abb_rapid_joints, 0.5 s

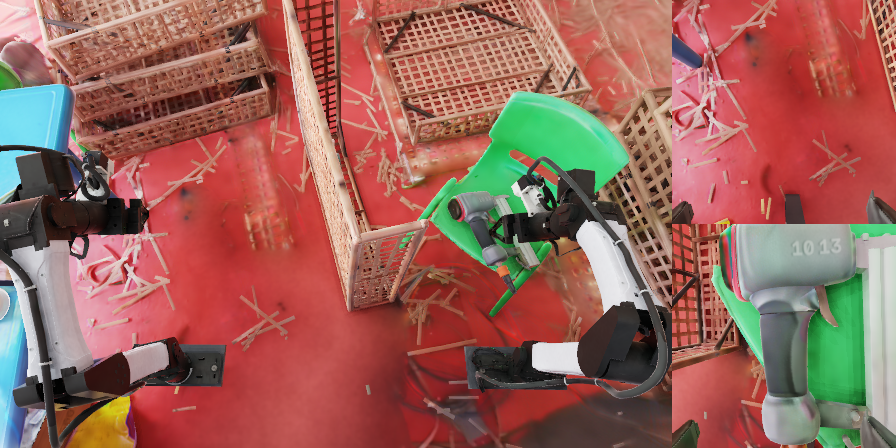R joints -8 85 64 -56 -22 -15, 307 -379 124, 27 34 -90, 22 -93 -29, 87. L joints 13 77 98 -86 7 12, 267 448 297, 44 -1 -90, 1 -100 1, 92. Camera -55 11 1032, 38 2 -92, 1 -100 -1
T_ROB_R: MoveAbsJ [-7.9,85.1,64.2,-55.7,-21.7,-15.4], vmax, fine, tool0;
T_ROB_R: g_MoveTo 86.6;
T_ROB_L: MoveAbsJ [13.5,76.9,97.7,-85.6,6.6,11.7], vmax, fine, tool0;
T_ROB_L: g_MoveTo 91.8;

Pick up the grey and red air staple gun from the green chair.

T_ROB_R: MoveAbsJ [-6.9,87.7,63.9,-55.1,-23.6,-16.8], vmax, fine, tool0;
T_ROB_R: g_MoveTo 85.8;
